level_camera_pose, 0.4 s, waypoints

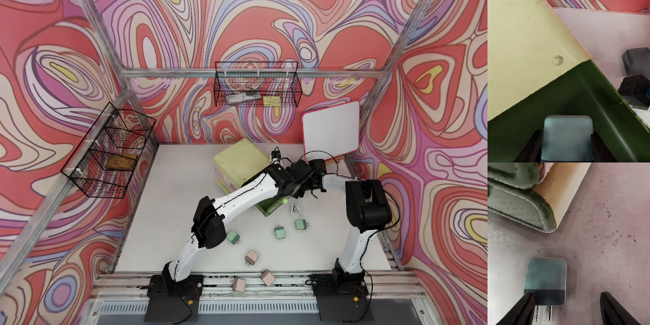R 214 843 542, -65 70 31, 43 1 90, 57. L 121 681 483, -9 71 70, 99 2 10, 41. Camera 883, 0 77 64, 100 0 0
R553711386435570531543501590057 L530670371491571570599502510041

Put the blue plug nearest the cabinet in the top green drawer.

R551716383438572530545502589058 L528671375490568572599500514029
